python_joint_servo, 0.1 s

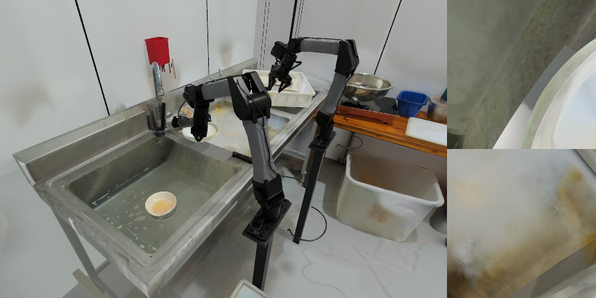R joints -8 81 80 -69 -5 35, 308 -335 270, 33 6 -94, -63 -73 -26, 61. L joints -18 111 90 -50 3 -53, 418 173 169, 28 -14 -95, 53 -81 27, 6. Camera -193 848 707, 48 -68 -55, -82 -58 0
right.servo_j([-0.142, 1.420, 1.392, -1.202, -0.089, 0.612])
right.gripper.move(0.061)
left.servo_j([-0.307, 1.930, 1.565, -0.881, 0.058, -0.919])
left.gripper.move(0.006)

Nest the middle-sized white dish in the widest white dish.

right.servo_j([-0.035, 1.392, 1.360, -1.176, -0.107, 0.656])
right.gripper.move(0.062)
left.servo_j([-0.375, 1.886, 1.601, -0.898, 0.109, -0.836])
left.gripper.move(0.000)
